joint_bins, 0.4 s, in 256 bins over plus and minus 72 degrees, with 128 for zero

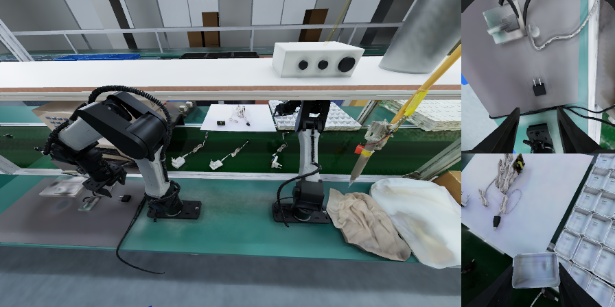R joints -10 153 150 -61 -28 -27, 606 -261 94, 47 39 -79, 46 -87 -16, 58. L joints 80 77 50 -57 -1 4, 39 468 83, 1 11 -99, 97 -25 -2, 56. Camera -252 0 559, 72 4 -69, 4 -100 -2

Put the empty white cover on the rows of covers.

124 129 128 141 149 145 147 128 128 128 128 128 128 152
